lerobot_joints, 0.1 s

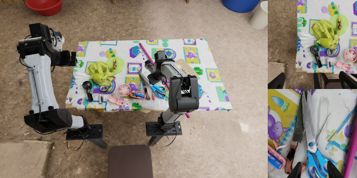R joints 4 87 54 -44 -6 -26, 296 -194 73, 21 12 -97, 49 -87 0, 45. L joints 12 76 97 -83 6 11, 278 270 312, 47 -1 -88, -1 -100 1, 95. Camera -190 -35 885, 47 -3 -88, -5 -100 1
{"right_j1.pos": 3.7, "right_j2.pos": 86.9, "right_j3.pos": 53.6, "right_j4.pos": -44.0, "right_j5.pos": -6.4, "right_j6.pos": -25.8, "right_grip.pos": 47, "left_j1.pos": 12.3, "left_j2.pos": 76.5, "left_j3.pos": 96.5, "left_j4.pos": -82.7, "left_j5.pos": 6.4, "left_j6.pos": 10.6, "left_grip.pos": 100}

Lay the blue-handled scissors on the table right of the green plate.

{"right_j1.pos": -0.4, "right_j2.pos": 88.0, "right_j3.pos": 47.9, "right_j4.pos": -36.4, "right_j5.pos": -12.7, "right_j6.pos": -41.9, "right_grip.pos": 49, "left_j1.pos": 12.3, "left_j2.pos": 76.5, "left_j3.pos": 96.5, "left_j4.pos": -82.7, "left_j5.pos": 6.4, "left_j6.pos": 10.6, "left_grip.pos": 100}
